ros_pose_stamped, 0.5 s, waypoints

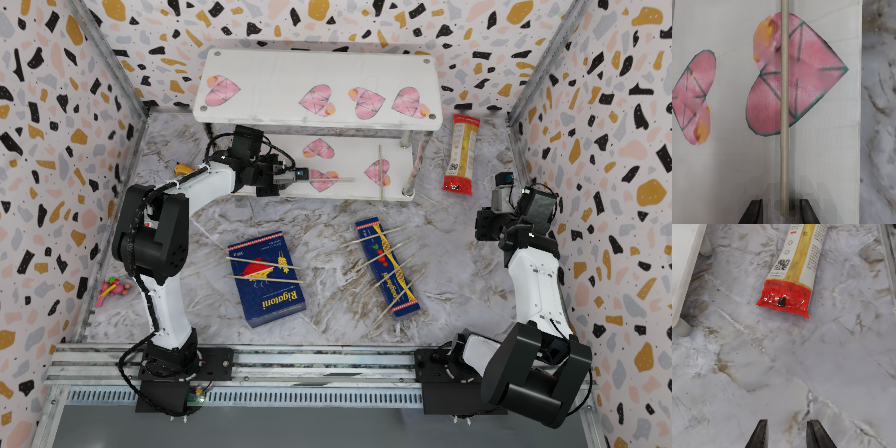R 316 -372 147, 70 2 -72, 2 -100 0, 23. L 456 101 84, 42 -51 -75, -88 -3 -47, 22. Camera -125 -13 946, 46 -1 -89, 0 -100 1
right_pose: {position: {x: 0.3159, y: -0.3724, z: 0.1474}, orientation: {x: -0.926, y: -0.011, z: -0.376, w: 0.004}}
right_gripper: {position: 0.0229}
left_pose: {position: {x: 0.4561, y: 0.1011, z: 0.0845}, orientation: {x: 0.627, y: -0.695, z: 0.351, w: 0.017}}
left_gripper: {position: 0.0225}

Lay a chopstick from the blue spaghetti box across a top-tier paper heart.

right_pose: {position: {x: 0.3160, y: -0.3724, z: 0.1477}, orientation: {x: -0.927, y: -0.012, z: -0.376, w: 0.005}}
right_gripper: {position: 0.0238}
left_pose: {position: {x: 0.4246, y: 0.1153, z: 0.1138}, orientation: {x: 0.712, y: -0.577, z: 0.399, w: 0.013}}
left_gripper: {position: 0.0236}
